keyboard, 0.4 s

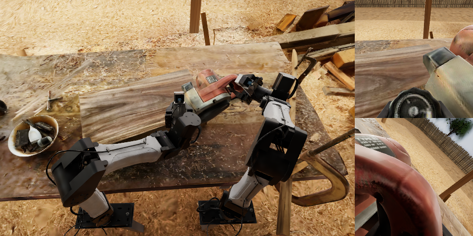R 229 601 556, -67 20 71, 53 -54 66, 58. L -3 615 455, -5 22 97, 100 2 4, 50. Camera 826, -1 84 54, 100 1 0

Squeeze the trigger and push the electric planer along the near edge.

R> a10 s4 x5 L> a9 r2 s4 x42
